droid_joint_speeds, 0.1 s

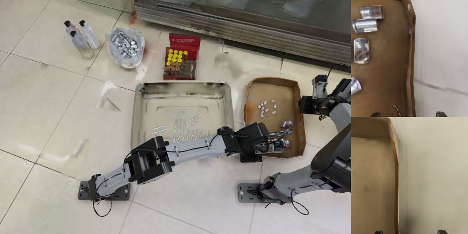R joints -35 98 60 -23 -12 -27, 351 -509 68, 50 -9 -86, -9 -99 5, 48. L joints -72 138 113 -25 15 14, 145 -288 64, -6 -66 -75, -100 5 4, 48. Camera -4 3 851, 35 4 -94, 1 -100 -3

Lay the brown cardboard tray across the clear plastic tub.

[-0.01, 0.01, 0.04, -0.03, -0.01, 0.02, 0.48, -0.01, 0.01, 0.02, -0.01, -0.03, -0.02, 0.47]
